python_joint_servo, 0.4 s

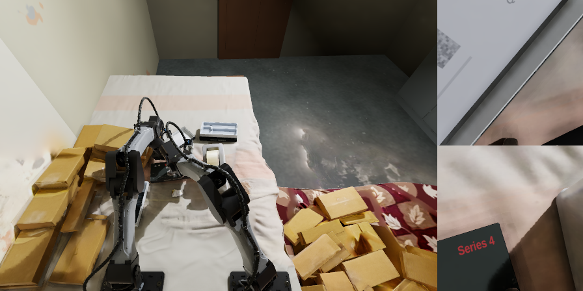R joints 39 128 96 -35 27 40, 444 52 41, 56 -13 -82, -14 -99 6, 0. L joints -1 142 121 -63 19 1, 502 148 14, 10 -32 -94, -6 -95 32, 0. Camera -94 -64 849, 63 -1 -78, 0 -100 1
right.servo_j([0.683, 2.231, 1.670, -0.603, 0.473, 0.706])
right.gripper.move(0.000)
left.servo_j([-0.018, 2.479, 2.112, -1.097, 0.323, 0.012])
left.gripper.move(0.000)

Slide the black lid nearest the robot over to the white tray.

right.servo_j([0.670, 2.280, 1.680, -0.598, 0.467, 0.685])
left.servo_j([-0.002, 2.429, 2.051, -1.089, 0.291, 0.048])
